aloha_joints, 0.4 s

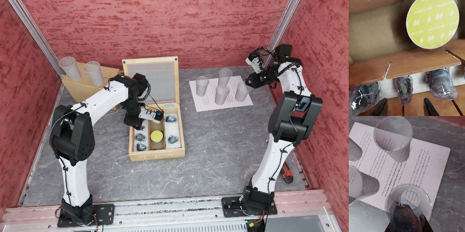R joints -19 122 110 -52 -25 -37, 509 -401 139, 50 28 -82, 42 -91 -5, 23. L joints -27 118 99 -71 4 73, 343 115 80, -5 -5 -100, -98 18 4, 41. Camera -114 -22 821, 55 -2 -83, -5 -100 -1
[-0.476, 2.060, 1.722, -1.245, 0.075, 1.277, 0.43, -0.324, 2.137, 1.928, -0.912, -0.436, -0.641, 0.24]

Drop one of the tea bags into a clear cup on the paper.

[-0.487, 2.094, 1.599, -1.068, 0.073, 1.229, 0.34, -0.313, 2.142, 1.897, -0.826, -0.437, -0.640, 0.43]
